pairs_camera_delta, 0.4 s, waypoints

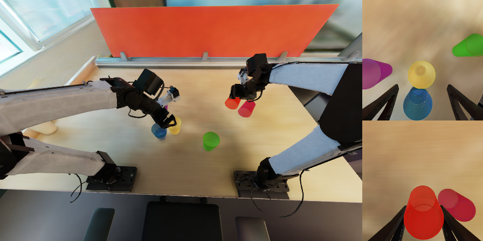R 298 -126 630, -2 14 99, 100 6 2, 61. L -56 -15 537, 48 31 82, 55 62 -56, 94. Camera 567, -2 -58 -82

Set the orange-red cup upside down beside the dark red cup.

R: position x=+4 y=+23 z=+13 rotation rx=-3.0 ry=+3.0 rz=-1.6 grip=-6 | L: position x=-7 y=+12 z=+9 rotation rx=+2.5 ry=-2.7 rz=+3.3 grip=+1
